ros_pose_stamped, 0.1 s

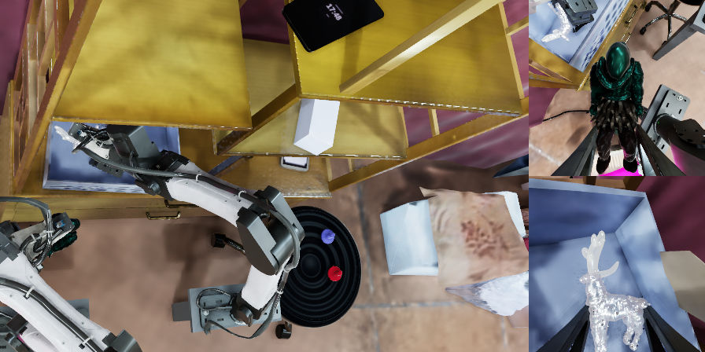R 386 81 35, 54 28 -79, 81 -42 41, 59. L 143 245 147, 21 -42 -88, -88 -47 1, 47. Camera 4 344 1217, 22 -47 -85, -11 -88 46
right_pose: {position: {x: 0.3865, y: 0.0811, z: 0.0352}, orientation: {x: 0.779, y: 0.537, z: 0.320, w: 0.043}}
right_gripper: {position: 0.0592}
left_pose: {position: {x: 0.1428, y: 0.2450, z: 0.1471}, orientation: {x: 0.832, y: -0.498, z: 0.205, w: 0.129}}
left_gripper: {position: 0.0467}

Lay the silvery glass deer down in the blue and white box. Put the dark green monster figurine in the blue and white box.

right_pose: {position: {x: 0.3911, y: 0.0801, z: 0.0331}, orientation: {x: 0.776, y: 0.540, z: 0.324, w: 0.044}}
right_gripper: {position: 0.0536}
left_pose: {position: {x: 0.1430, y: 0.2449, z: 0.1471}, orientation: {x: 0.832, y: -0.498, z: 0.206, w: 0.130}}
left_gripper: {position: 0.0408}
